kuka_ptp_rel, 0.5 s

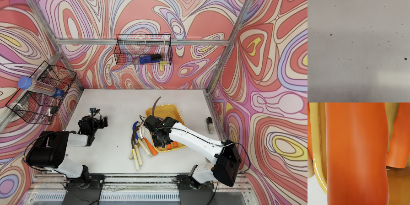R joints 51 80 66 -70 8 34, 175 -119 154, 18 0 -98, 29 -96 5, 28. L joints -1 89 22 41 -3 -1, 383 307 85, 89 4 -45, 4 -100 0, 93. Camera -139 -72 883, 64 0 -77, 0 -100 0

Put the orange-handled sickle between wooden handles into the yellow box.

R: PTP_REL {A1 -19.23, A2 -1.47, A3 -1.94, A4 -0.81, A5 -3.27, A6 -13.36}
R: GRIP(0.0)
